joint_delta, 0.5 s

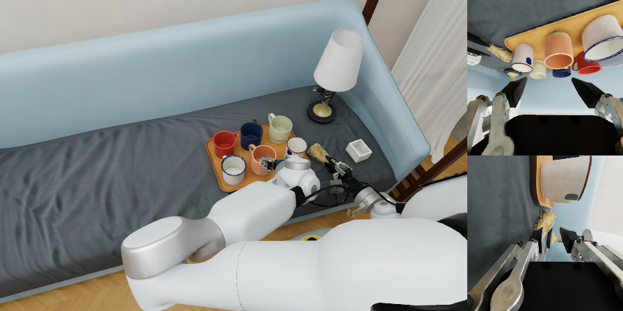R joints -60 63 -31 72 -42 -32 35, 458 -115 45, 96 14 -24, 24 4 97, 36. L joints 17 -36 59 -116 99 -12 48, 456 109 176, 68 -22 -70, 32 95 1, 88. Camera 12 406 974, 52 -17 -84, -31 -95 0

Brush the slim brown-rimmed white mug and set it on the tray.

R373409536699445431476501 L500500500500500500500502
